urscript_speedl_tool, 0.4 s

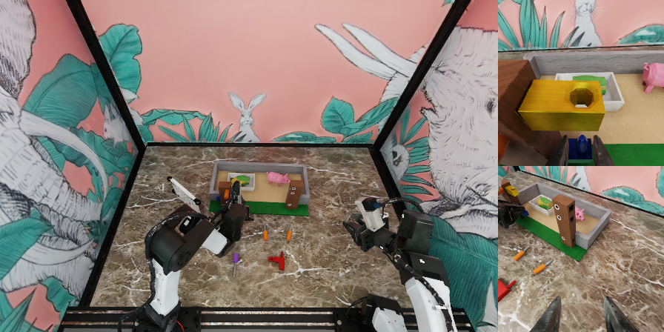R 320 692 349, -45 51 74, 86 0 52, 42. L -41 817 513, 5 29 95, 100 0 -5, 24. Camera 884, 0 77 64, 100 -1 0

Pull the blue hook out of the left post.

speedl(in_tool([0.000, 0.000, 0.000, 0.00, 0.00, 0.00]), a=5) # right
rq_move(135) # right
speedl(in_tool([0.000, -0.001, -0.001, 0.00, 0.00, 0.00]), a=5) # left
rq_move(186) # left
